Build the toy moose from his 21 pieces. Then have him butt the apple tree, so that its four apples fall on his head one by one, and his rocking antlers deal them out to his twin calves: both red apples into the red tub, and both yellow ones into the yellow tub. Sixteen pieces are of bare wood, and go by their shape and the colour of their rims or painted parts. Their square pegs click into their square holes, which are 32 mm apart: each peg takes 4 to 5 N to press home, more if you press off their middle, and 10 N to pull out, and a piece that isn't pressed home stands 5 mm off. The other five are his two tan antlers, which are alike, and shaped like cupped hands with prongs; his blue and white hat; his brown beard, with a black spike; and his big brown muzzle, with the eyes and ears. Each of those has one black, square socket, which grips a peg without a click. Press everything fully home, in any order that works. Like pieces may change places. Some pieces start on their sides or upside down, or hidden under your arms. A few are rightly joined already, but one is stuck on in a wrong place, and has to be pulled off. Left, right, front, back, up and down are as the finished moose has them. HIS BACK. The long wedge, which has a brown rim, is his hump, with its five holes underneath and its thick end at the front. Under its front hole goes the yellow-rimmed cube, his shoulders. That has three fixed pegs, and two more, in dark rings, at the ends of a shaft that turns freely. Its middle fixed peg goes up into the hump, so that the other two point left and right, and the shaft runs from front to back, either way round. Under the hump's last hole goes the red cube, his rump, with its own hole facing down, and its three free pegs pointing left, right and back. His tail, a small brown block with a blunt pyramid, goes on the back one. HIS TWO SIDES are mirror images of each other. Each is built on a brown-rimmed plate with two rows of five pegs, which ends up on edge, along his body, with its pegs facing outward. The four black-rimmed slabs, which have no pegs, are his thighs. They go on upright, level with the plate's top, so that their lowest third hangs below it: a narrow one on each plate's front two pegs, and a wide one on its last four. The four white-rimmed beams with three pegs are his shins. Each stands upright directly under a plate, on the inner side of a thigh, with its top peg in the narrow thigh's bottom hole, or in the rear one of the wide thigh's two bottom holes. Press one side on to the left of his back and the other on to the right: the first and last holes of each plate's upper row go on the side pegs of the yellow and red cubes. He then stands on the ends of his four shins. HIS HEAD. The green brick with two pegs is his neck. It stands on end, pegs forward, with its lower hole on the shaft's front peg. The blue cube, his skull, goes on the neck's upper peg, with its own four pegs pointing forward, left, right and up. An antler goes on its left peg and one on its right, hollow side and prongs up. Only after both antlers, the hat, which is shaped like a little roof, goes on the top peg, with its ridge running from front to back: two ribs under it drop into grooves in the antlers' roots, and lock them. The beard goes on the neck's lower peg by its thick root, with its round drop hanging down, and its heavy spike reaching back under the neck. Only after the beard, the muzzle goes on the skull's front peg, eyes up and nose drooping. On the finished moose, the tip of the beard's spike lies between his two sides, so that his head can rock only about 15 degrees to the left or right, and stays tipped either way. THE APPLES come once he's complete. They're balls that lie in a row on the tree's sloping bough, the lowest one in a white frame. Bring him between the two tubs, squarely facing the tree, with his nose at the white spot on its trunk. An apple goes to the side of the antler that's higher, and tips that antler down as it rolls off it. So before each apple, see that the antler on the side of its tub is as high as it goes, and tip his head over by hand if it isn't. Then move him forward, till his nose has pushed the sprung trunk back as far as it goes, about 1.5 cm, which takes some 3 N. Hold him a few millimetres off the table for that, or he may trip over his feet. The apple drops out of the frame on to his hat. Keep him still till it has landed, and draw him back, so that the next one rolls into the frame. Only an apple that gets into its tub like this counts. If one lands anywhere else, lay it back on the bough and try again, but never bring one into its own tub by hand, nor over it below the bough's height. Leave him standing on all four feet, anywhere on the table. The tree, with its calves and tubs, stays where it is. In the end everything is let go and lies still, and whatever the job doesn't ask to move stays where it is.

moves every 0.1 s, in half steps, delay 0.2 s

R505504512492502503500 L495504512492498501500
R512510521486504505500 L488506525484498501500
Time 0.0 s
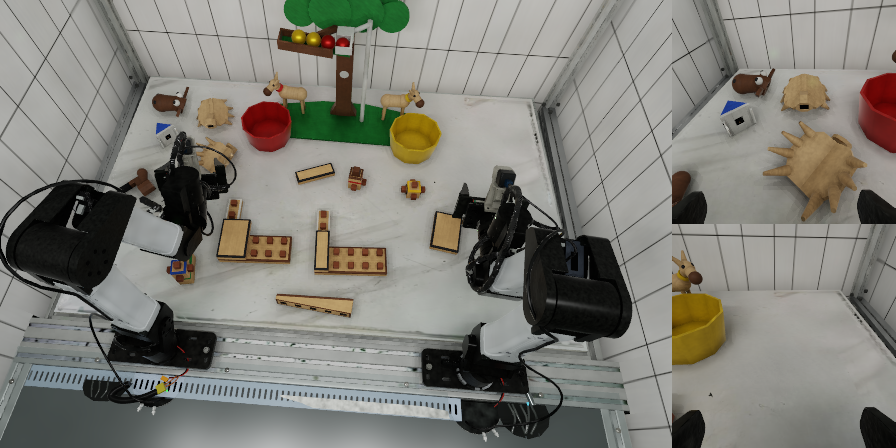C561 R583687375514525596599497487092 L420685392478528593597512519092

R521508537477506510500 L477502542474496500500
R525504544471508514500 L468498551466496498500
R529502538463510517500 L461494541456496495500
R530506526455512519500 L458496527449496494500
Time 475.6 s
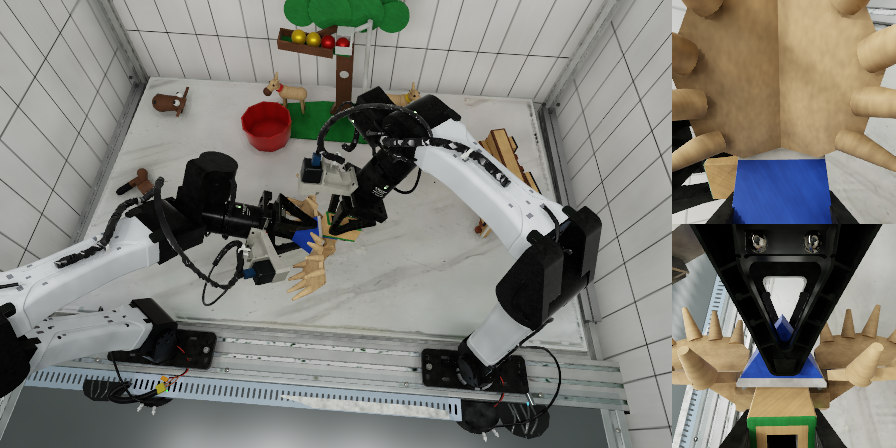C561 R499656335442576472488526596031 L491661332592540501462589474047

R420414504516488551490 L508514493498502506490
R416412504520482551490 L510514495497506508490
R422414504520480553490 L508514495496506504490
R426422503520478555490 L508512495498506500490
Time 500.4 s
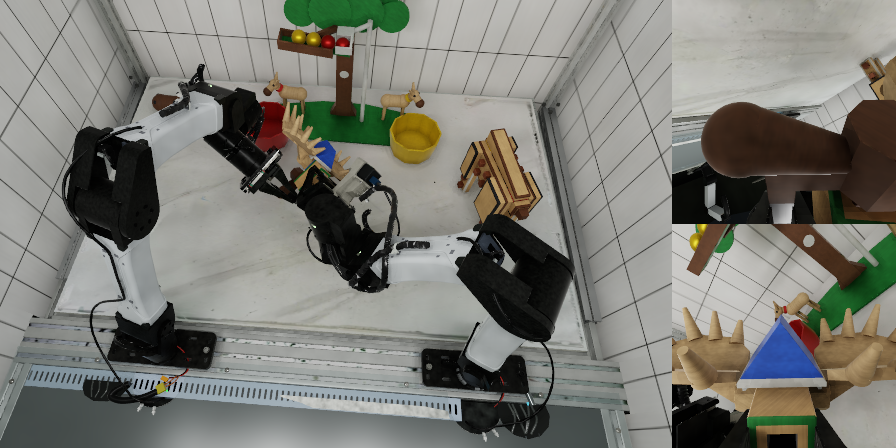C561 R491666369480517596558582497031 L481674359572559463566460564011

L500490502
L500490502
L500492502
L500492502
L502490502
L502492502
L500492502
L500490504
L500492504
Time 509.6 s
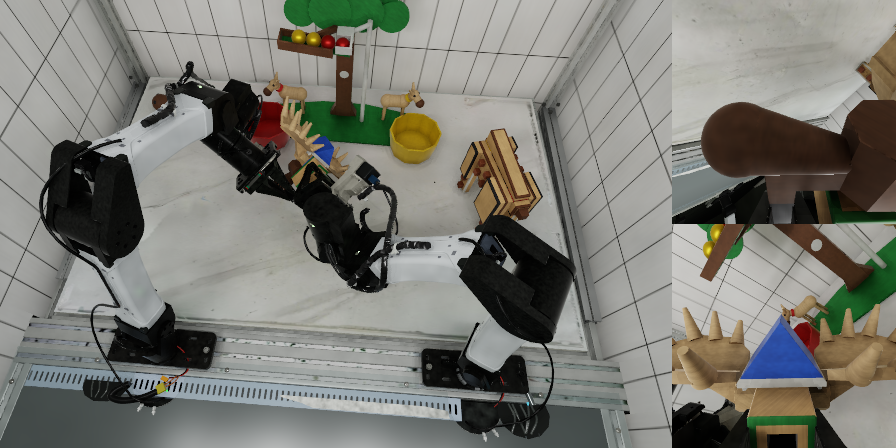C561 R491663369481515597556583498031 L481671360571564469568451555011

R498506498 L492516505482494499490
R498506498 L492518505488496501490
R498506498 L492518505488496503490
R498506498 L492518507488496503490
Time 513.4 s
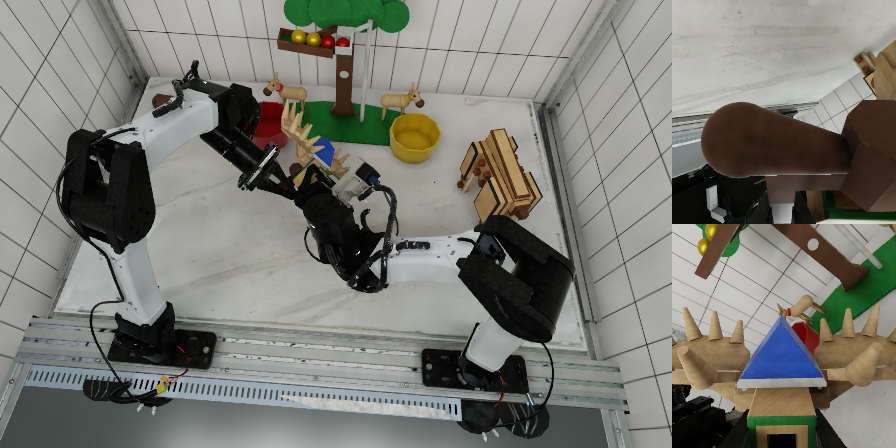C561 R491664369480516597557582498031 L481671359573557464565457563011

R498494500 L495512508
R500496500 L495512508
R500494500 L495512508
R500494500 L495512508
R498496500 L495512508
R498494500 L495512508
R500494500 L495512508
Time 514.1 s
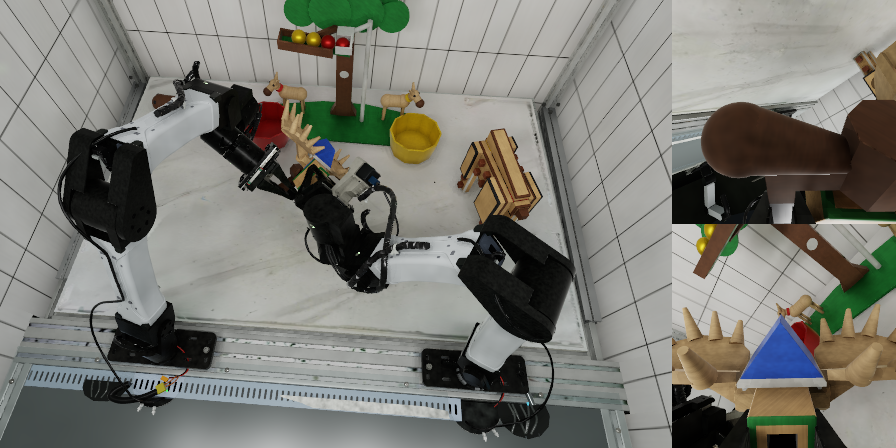C561 R491665369480516597558582498031 L481672360574557464564457564011

R500492502 L494510506
R502492502 L494508504
R502492502 L496506504
R502490502 L496506504
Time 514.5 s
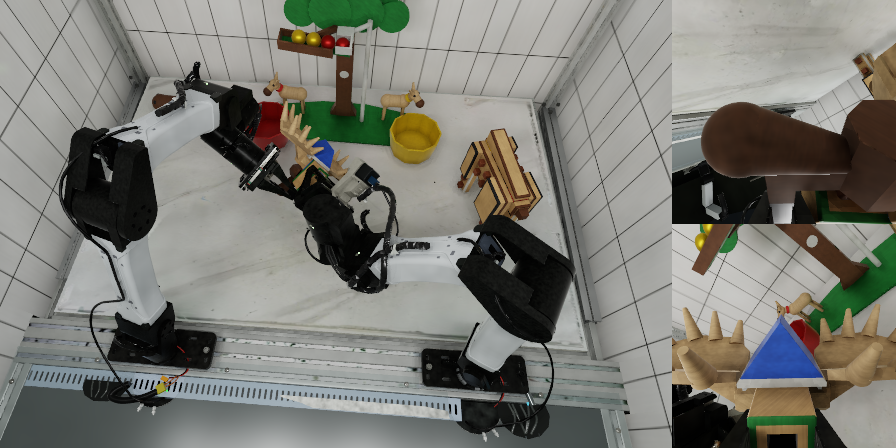C561 R491665369480517596558581498031 L481672360574557464564458565011

R502490502 L496506504
R502492502 L496506504
R502490502 L496506504
R502490502 L496506504
R502492502 L496506504
R502490502 L496506502
R502490502 L496506502
R502490502 L496504500
R502490502 L496504500
R502490502 L496504500
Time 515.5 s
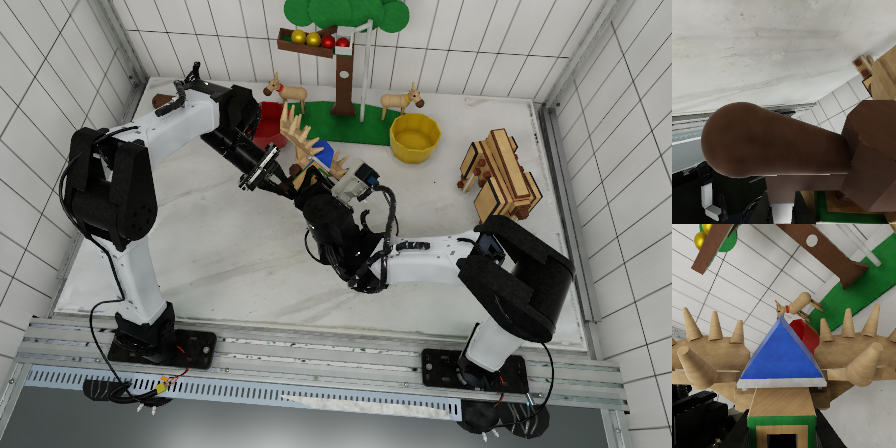C561 R491665369480517596558581498031 L481672360574558464564458564011

R502490502 L498504500
R502490502
R502490504
R502490502
R500490502
R500490502
R500490502
R500490502
R500490502
R500490502
R500490502
R500490502
R500490502
R500492502 L500498496
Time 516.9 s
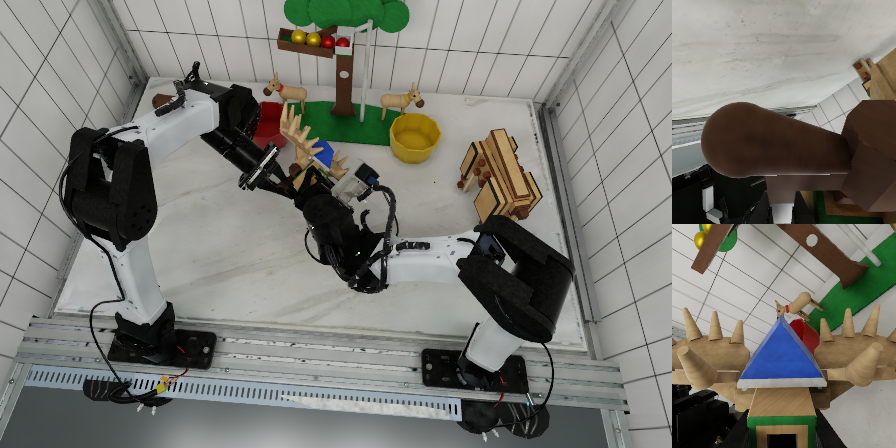C561 R491665369480517596558581498031 L481673361573559465564458564011

R500492502 L500498496
R500492502 L500498496
R502494502 L500498496
R502494502 L500498496
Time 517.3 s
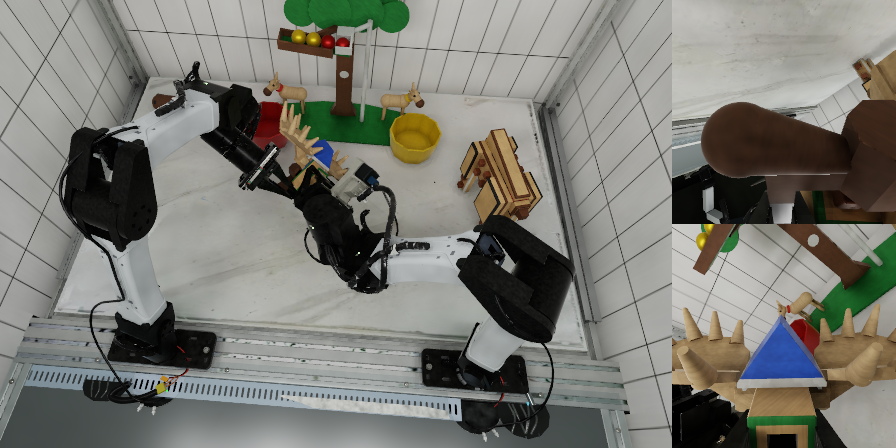C561 R490665369479516596558582498031 L481673361573559465564458564011

R502494502 L500498496
R502494502 L500498496
R502494502 L500498496
R502494502 L500498496
R502494502
R502496502
R502496502
R502496502
R502496502
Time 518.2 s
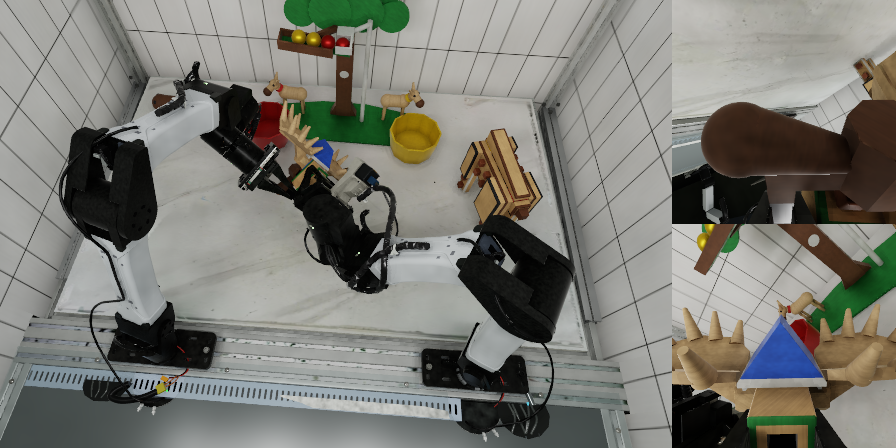C561 R490665369479516596557582499031 L481673361573558464565458564011

R502496502
R502496502 L498502498498500500490
R502496502 L496504496496498502490
R502496502 L496502494
R502496502 L497502492
R502496502 L499500490
R502496502 L499500488
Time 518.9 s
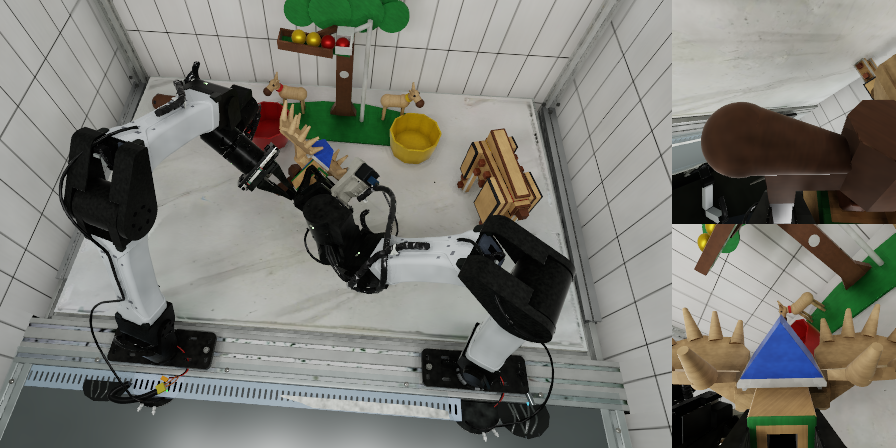C561 R490665369479516596557582499031 L481673360573558464564459565011

L499500486500502500490
L499498486
R502498502 L501496486
L501494484
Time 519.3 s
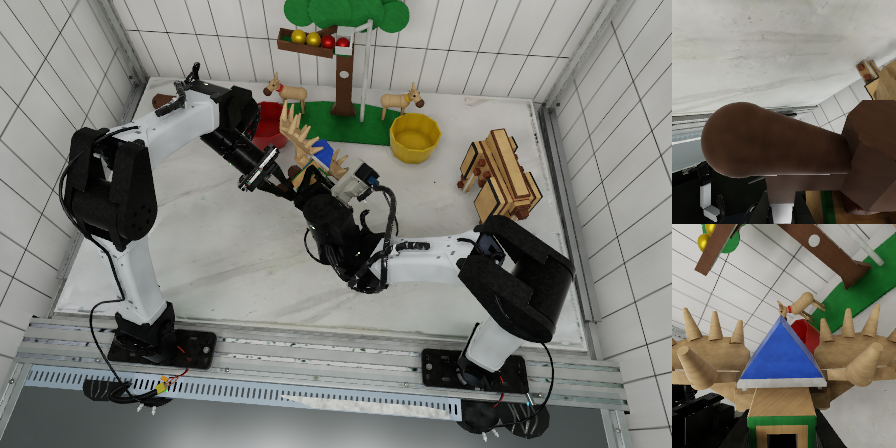C561 R490664369479516596557582499031 L480673360573558464564460566011

L501492484
L501490486
L501488490
L502486494506502498490
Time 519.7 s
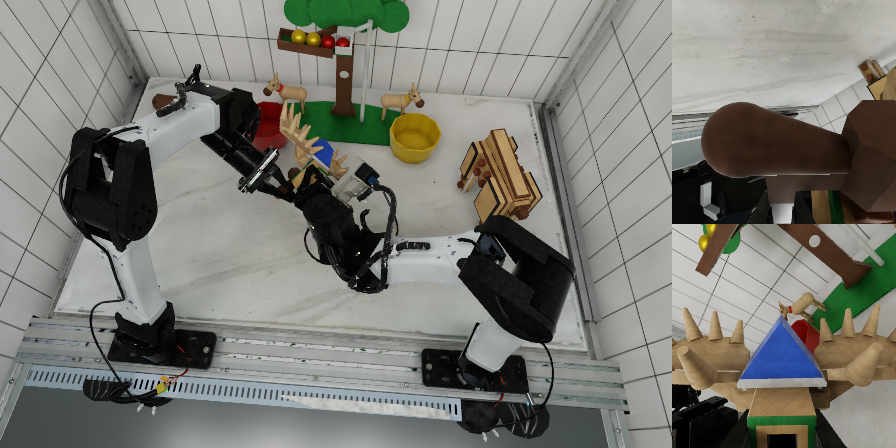C561 R490664369479516597557582499031 L480674359572558463565461566011

R500502500500498498490 L502482496508502495490
R498506500 L504478498508502495490
R498510498498498496490 L504474500510502493490
R498514496498496494490 L504470504512500493490
R498522496495496492490 L506468504513502491490
R498528494493496488490 L508464503513502489490
R498522494495496492490 L506470504511500491490
R500516498498498494490 L504476500510500493490
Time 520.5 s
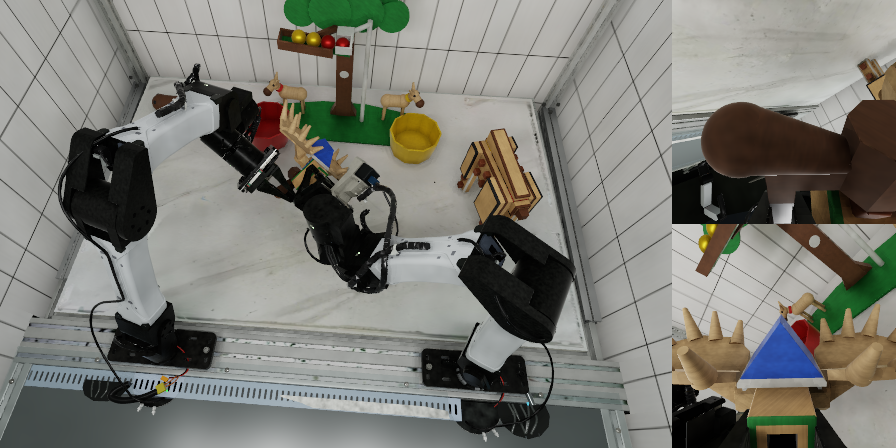C561 R490664369479516597557582499031 L481673359573558464565460565011

R500508500498498498490 L502482498508500495490
R500502500500498500490 L502486498506502498490
R498496500502498502490 L500490496
L500490496
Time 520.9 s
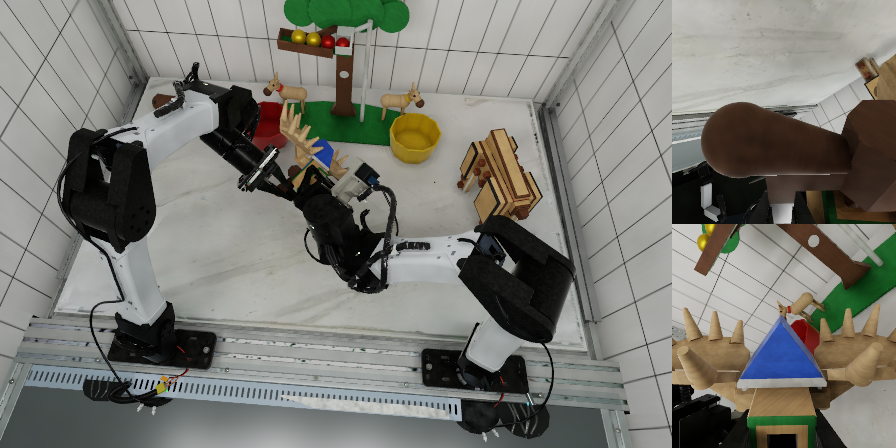C561 R490664369479516597557582499031 L481673359573558464564460565011

L500490496
L500490496
L500490496
L500490496
R500504498 L500490496
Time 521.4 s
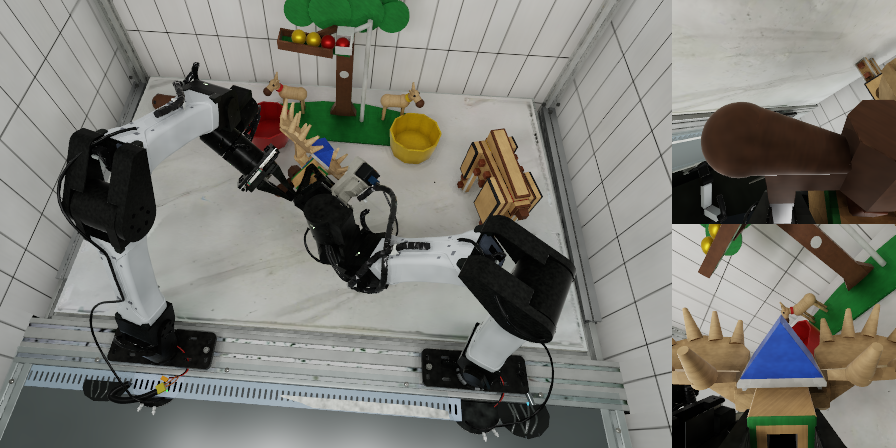C561 R490664369479515597556583499031 L481673359573558464564460565011

R500506498 L500490496
R500506498 L500490496
R500506498 L500494498
R500506498
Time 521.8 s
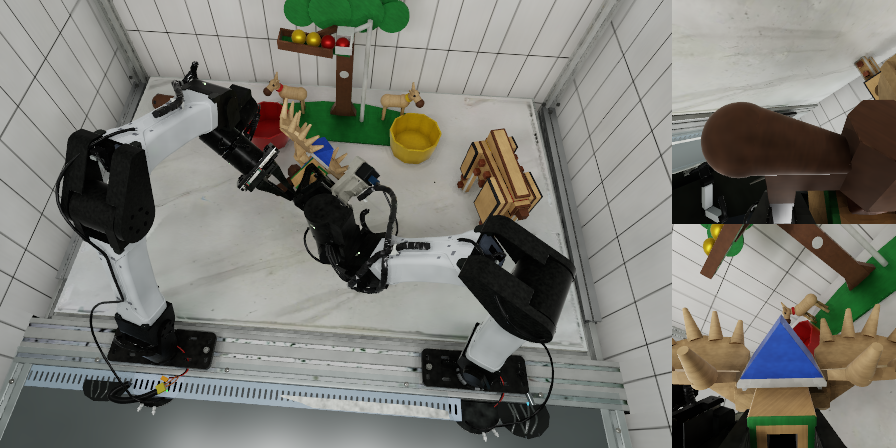C561 R490663369479515597556583500031 L481671359573558465564458564011

R500508498
R500508498
R500506498
R500508498
R500508498
R502508498
R502508498
R500508498
R502508498
R502508498 L498502504498498502490
R502508498 L499502510496496502490
R502508498 L499502510496496502490
R502508498 L497504508496496502490
R502508498 L496508504494496502490
R502506498 L496506504494496502490
R502506500 L498506504494496502490
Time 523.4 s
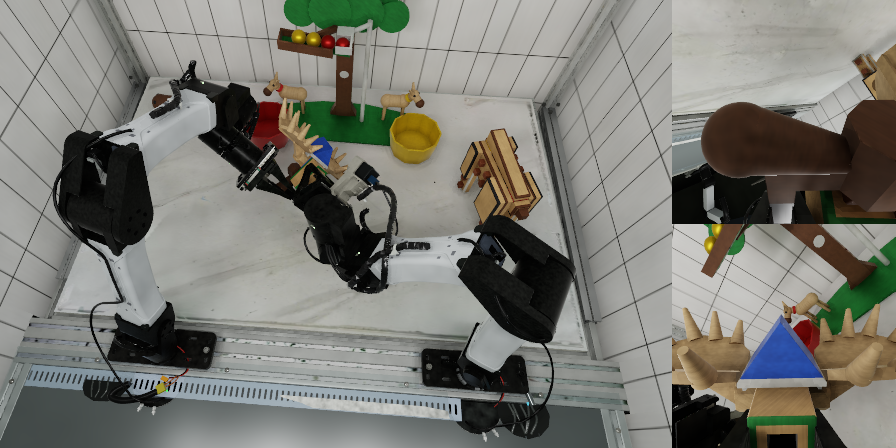C561 R490664369478515596556583500031 L481671359573559465564457563011

L498506504494496502490
L498506504494496502490
L498506504494496502490
L498508504496496502490
L498506502
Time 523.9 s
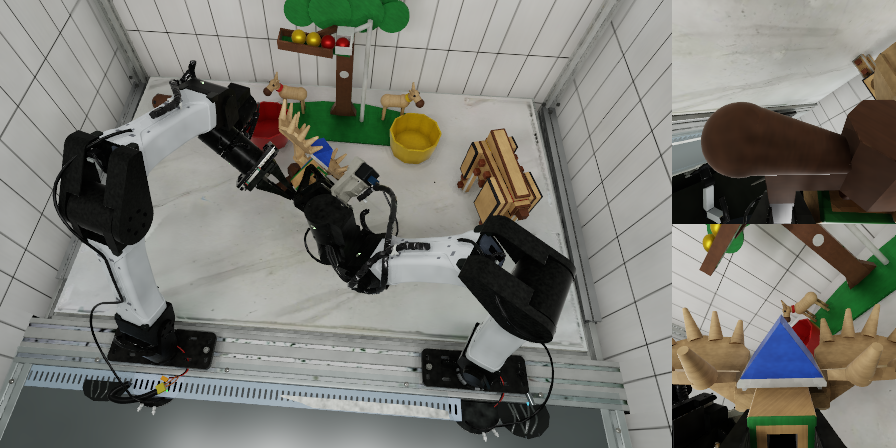C561 R490664369478515596556583500031 L481671359573559465564458564011

L498506502
L498506504
L498506504
L498506504
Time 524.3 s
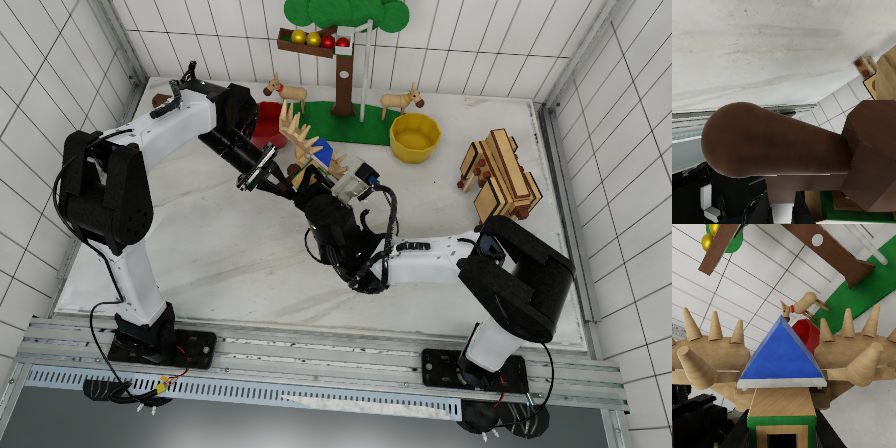C561 R490664369478515596556583500031 L480671359573558465564459565011

L498506504
L498506504
L498506504
L498506504
L498504504
L498502504
hold
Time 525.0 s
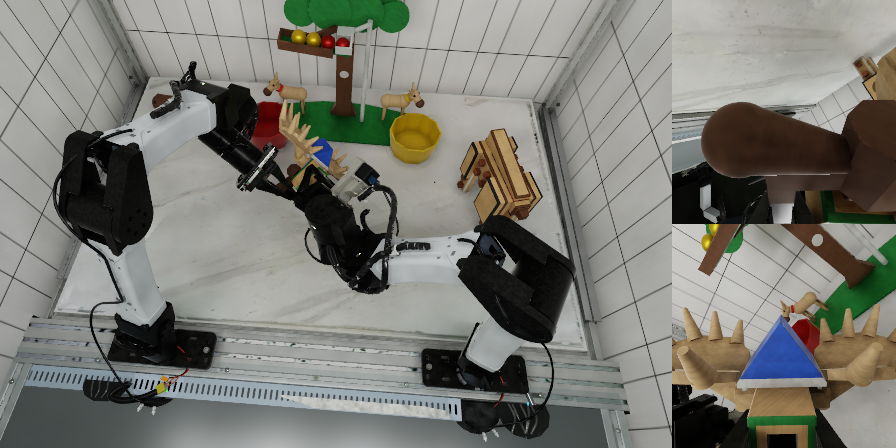C561 R490664369478515596556583500031 L480671359573559465564459565011

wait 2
L498506502498500502490
L498510504496498502490
L500508498
L503504492498500502490
L503502490
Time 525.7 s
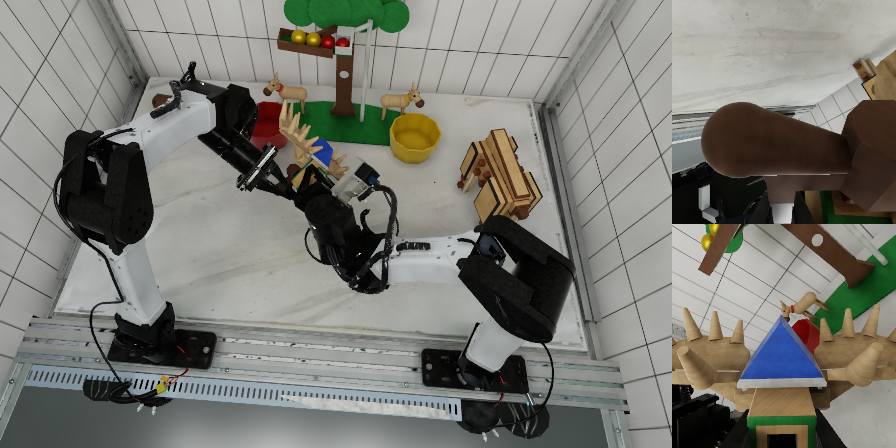C561 R490664369478515596556583500031 L480672360573558465563460566011

L505498490
L505494488502504500490
L505490486
L505490488
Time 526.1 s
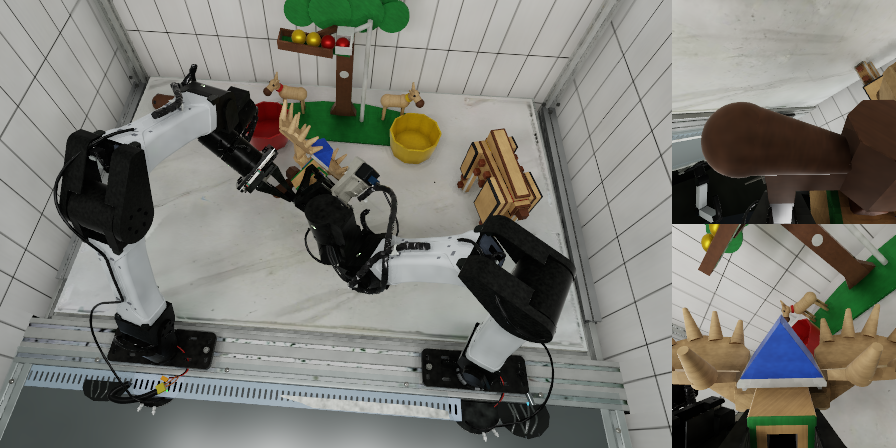C561 R490664369478515596556583500031 L480673359573558465563461567011

L505490488
L505488490
L505484492506504498490
R500504498498500498490 L506480494506504496490
R500508498 L506478496508504495490
R500512498496500494490 L508474497510502495490
R500514496496500494490 L508470499512502493490
R500522496493498490490 L510466501511504491490
R498526494493498490490 L512462501513504489490
R498518496495498492490 L510466501511502491490
R498508498498500498490 L508472499510502493490
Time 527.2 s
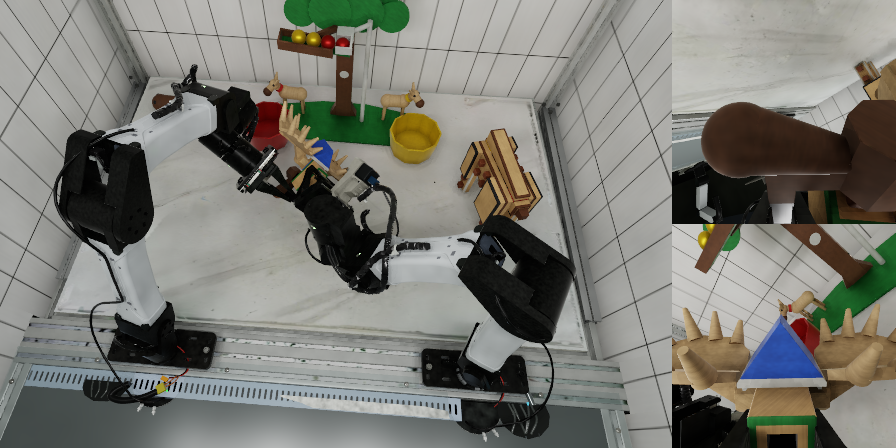C561 R490665368478517596558581499031 L480673359573558465563461567011

R498500500 L506474498508502495490
R498494500500500502490 L504478498506502498490
R498488502502502504490 L504482496506502498490
R498488502 L504482496506502498490
R498488500 L504482496506502498490
R498488500 L504482496506502498490
R496488500 L504480496506502498490
R498488502 L504482496506502498490
R498488502 L502484498
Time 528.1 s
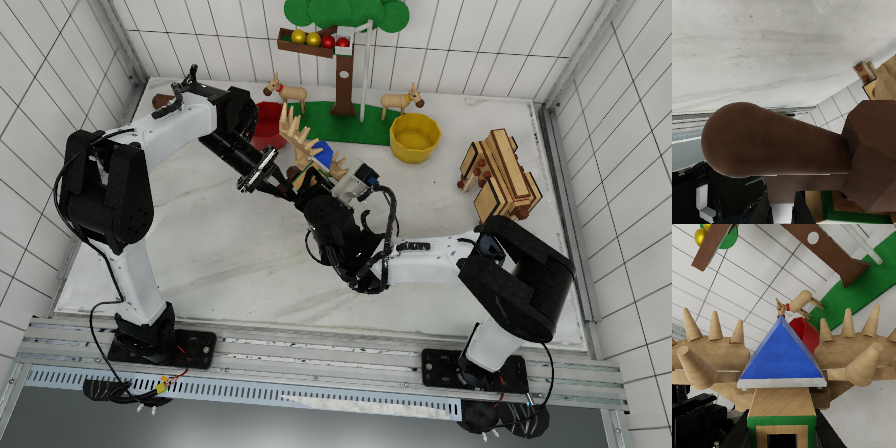C561 R490666368478517596558581499031 L480672359573558466563460567011

R498488502 L504486498
R498488502 L504488498
R498488502 L504488498
R498488502 L504488498
R498488502 L504488498
R498488502 L502488498
R498490502 L502490500
R498490502 L500492500
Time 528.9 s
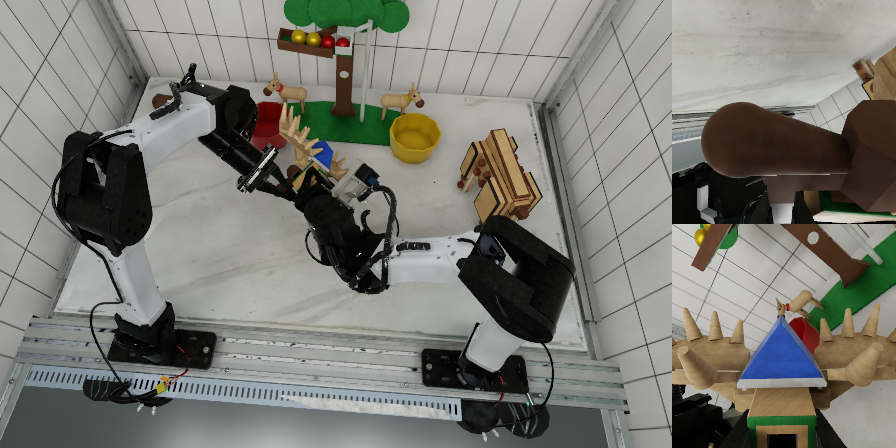C561 R491665368479517596558581499031 L480672359574559466563459566011

R498492502 L500494498
R498492502 L500494498
R498492502 L500494498
R498492502 L500494498
R500492502 L500494498
R500492502 L500494498
R500494502 L500494498
R500494502 L502496498
R500494502 L502496498
R498496502 L502496498
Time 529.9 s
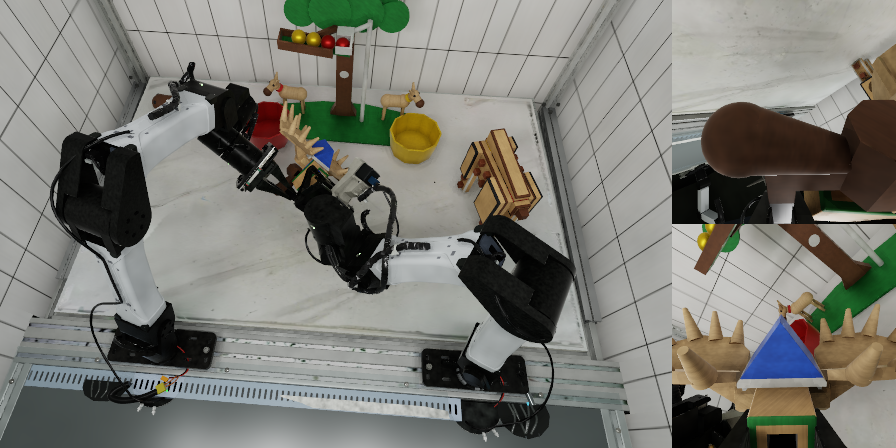C561 R491665369479516596557582499031 L480671359574559467563458566011

R498496502
R498496502
R498496502
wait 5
L500500496
L500500496
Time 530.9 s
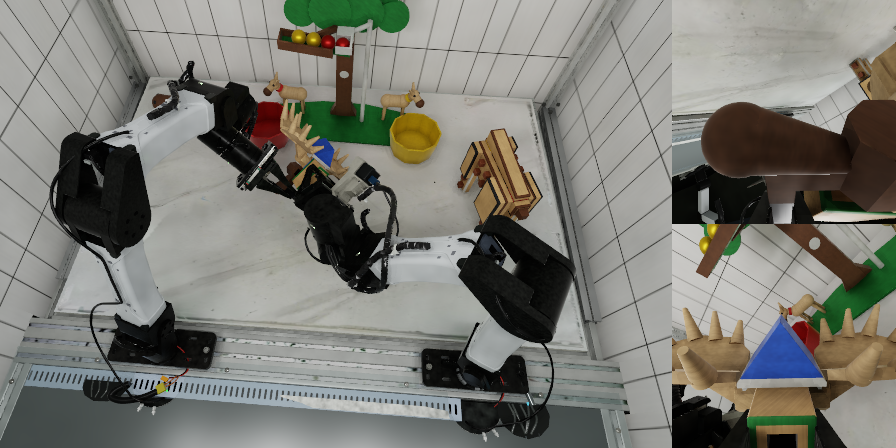C561 R491664369480516597557582499031 L481671360574559467563458565011

L496504504502500502490
L495506512506500504490
L495506514506500504490
L495512512517498509490
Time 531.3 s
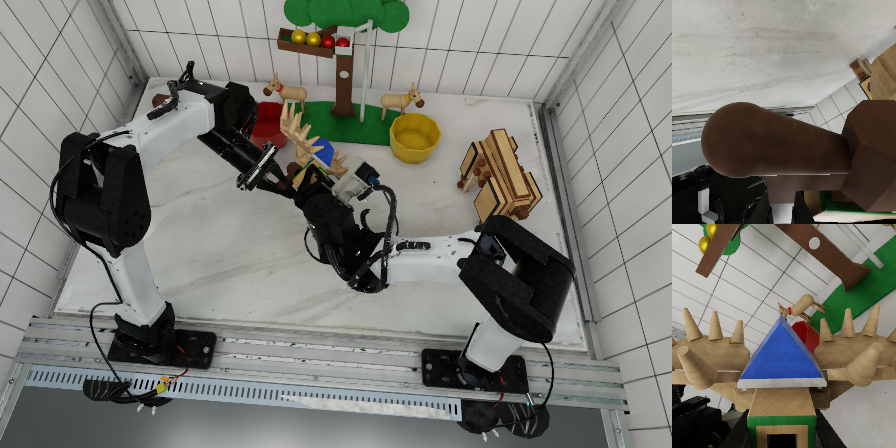C561 R491664369480516597557582499031 L480670360574559467563458565011

R502506498 L493518515529498514490
R502508498 L493526515540496519490
R502508498 L493530517542494521490
R504510498 L493532517542492523490
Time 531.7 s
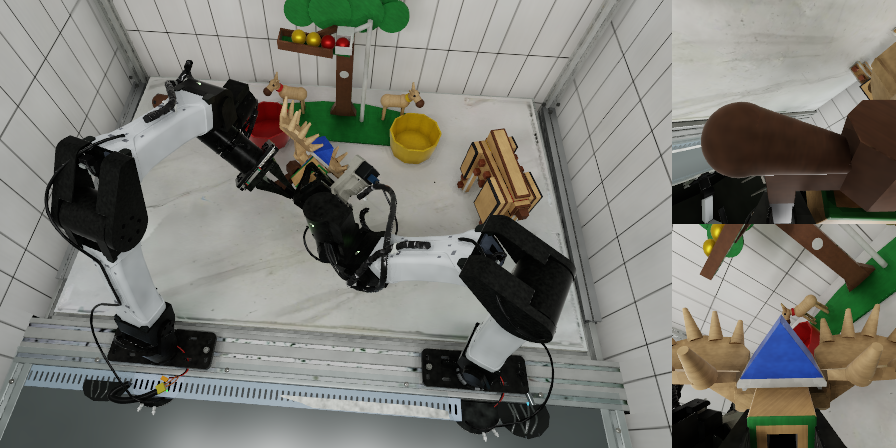C561 R490663369479515597555583499031 L480670360571565473565454561011

R504512498 L495534518540492523490
R504512498 L495532520538492521490
R506512498 L496530522534492520490
R506512498 L495526520523494514490
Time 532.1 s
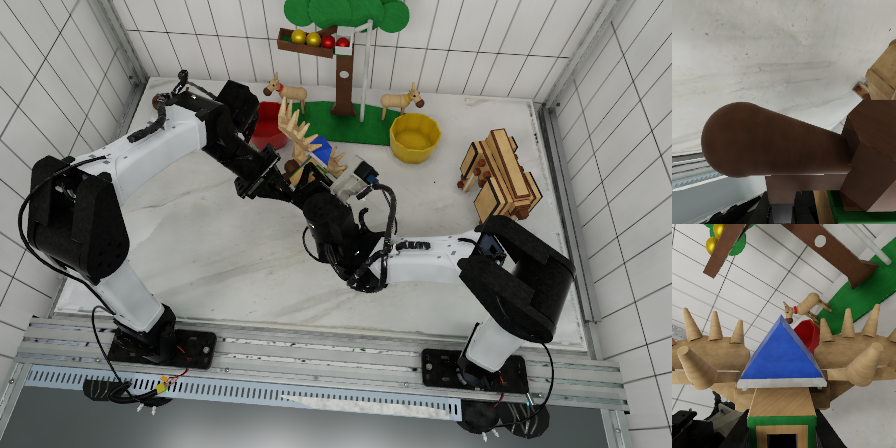C561 R489663369478514597555583500031 L480672359564576487569450552011

R506512498 L493524521515494509490
R506512498 L493522519508494505490
R506512498 L495520518506494506490
R506512500 L493520519506494506490
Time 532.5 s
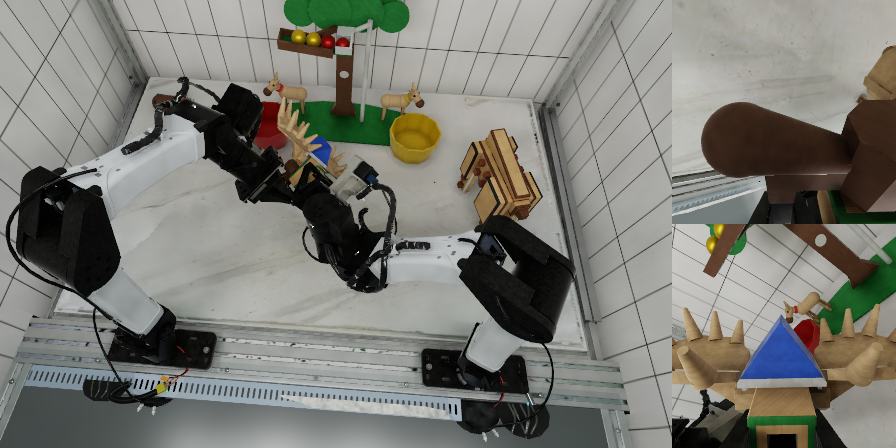C561 R489663369478514596555583500031 L480673360561579493571449549011

R506510500 L493520519506496506490
R506510498 L493520519506496504490
R506510500 L493520519506496504490
R506510500 L493520519506496504490
R506510498 L493520519506496504490
R506510500 L493520519506496504490
R506510500 L493520519506496504490
R506510498 L493518519506496504490
R506508500 L495516516506496506490
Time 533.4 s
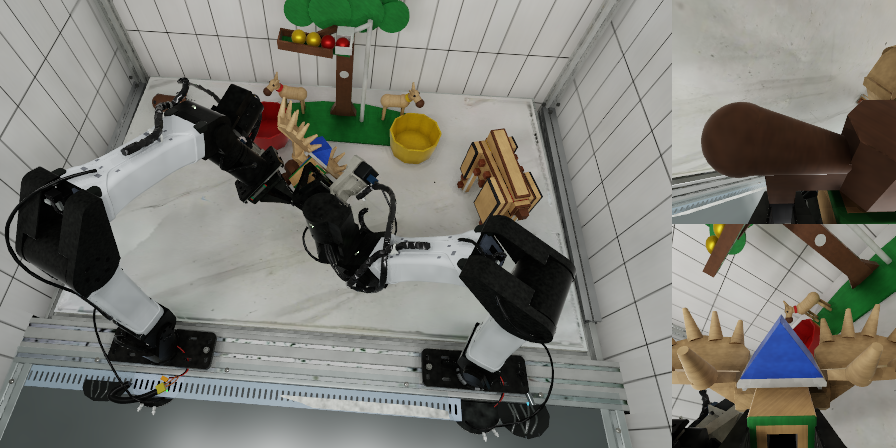C561 R489663369478515596556583500031 L480674360561579493571449549011

R506506500 L495512514504496506490
R506506500 L495512514504496504490
R506506500 L495510514504496504490
R506506500 L497510512
